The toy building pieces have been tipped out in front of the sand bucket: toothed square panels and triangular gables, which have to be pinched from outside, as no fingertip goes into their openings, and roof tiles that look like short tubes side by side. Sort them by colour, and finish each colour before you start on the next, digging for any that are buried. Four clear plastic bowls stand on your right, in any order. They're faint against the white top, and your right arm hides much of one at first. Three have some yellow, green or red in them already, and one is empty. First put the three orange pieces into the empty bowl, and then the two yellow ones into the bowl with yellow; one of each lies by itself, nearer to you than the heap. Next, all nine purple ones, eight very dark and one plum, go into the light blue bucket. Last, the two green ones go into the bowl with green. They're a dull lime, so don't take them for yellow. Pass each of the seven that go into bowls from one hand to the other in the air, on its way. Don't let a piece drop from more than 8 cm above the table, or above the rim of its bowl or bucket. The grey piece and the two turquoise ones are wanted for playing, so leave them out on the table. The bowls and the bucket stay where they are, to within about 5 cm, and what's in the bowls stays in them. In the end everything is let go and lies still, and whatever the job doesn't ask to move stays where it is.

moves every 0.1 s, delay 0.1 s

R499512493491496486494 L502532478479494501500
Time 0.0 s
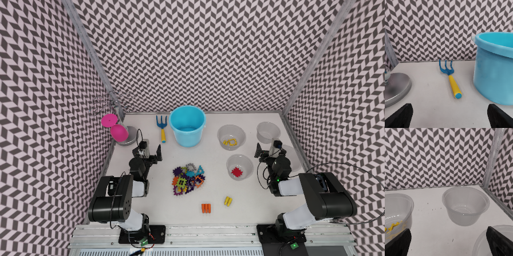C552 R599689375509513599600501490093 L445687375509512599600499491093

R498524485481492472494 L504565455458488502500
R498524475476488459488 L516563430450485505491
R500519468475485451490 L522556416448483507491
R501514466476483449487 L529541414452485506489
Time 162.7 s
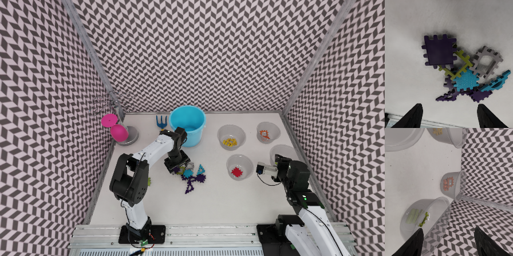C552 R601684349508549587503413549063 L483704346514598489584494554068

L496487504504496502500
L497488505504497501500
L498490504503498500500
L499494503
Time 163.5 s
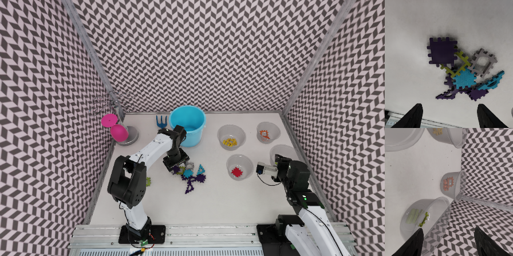C552 R601684349508549587503413549063 L482701347512599493582494557068

L497508508500502496500
L494515517500503493500
L486529525499501491500
L483543528497501491500
L485549518495501494500
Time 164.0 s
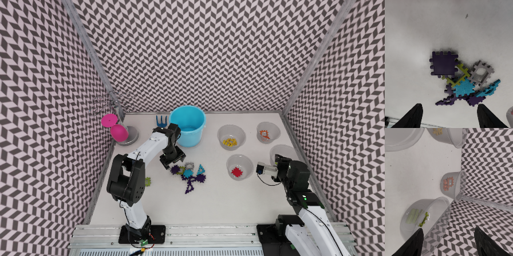C552 R601684349508549587503413549063 L477703353516599494580491560068

L489548506493501496500
L498533498495502497500
L503521497497503497500
L505513497498503497500
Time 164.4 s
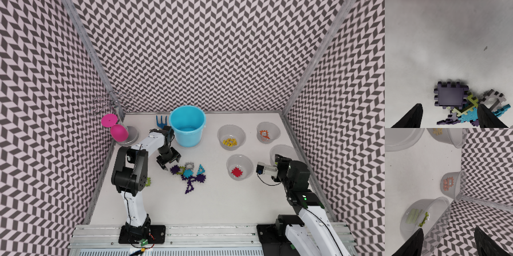C552 R601684349508549587503413549063 L472714356518598490578492562068

L504512496498503497500
L505516496498503497500
L506520497499502497500
L506522495498502498500
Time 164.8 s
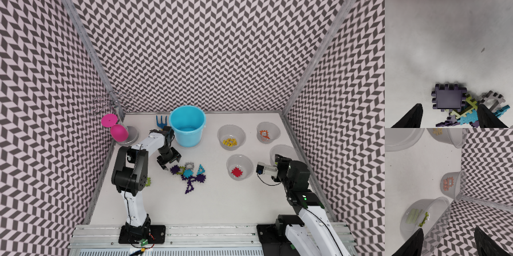C552 R601684349508549587503413549063 L472715357519598491578491562068

L506522493497502499500
L505517494497502499500
L504513494497502499500
L504509495498501499500
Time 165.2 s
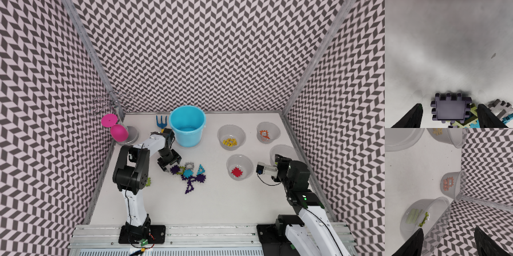C552 R601684349508549587503413549063 L473719356519598490578491562068

L504508495498502499500
L504508494497502499500
L504508495497501499500
L503507495
